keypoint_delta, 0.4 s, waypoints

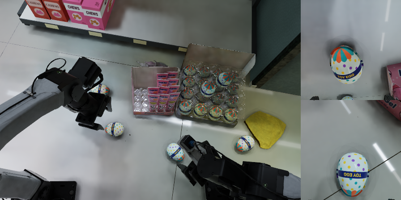R 140 693 100, -48 78 41, 67 2 75, 73. L -129 690 222, 36 93 -10, 31 -2 95, 66. Camera 785, 3 92 39, 100 -3 0

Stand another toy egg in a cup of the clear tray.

R500501499498500501505499507 L502499498505498491509495499
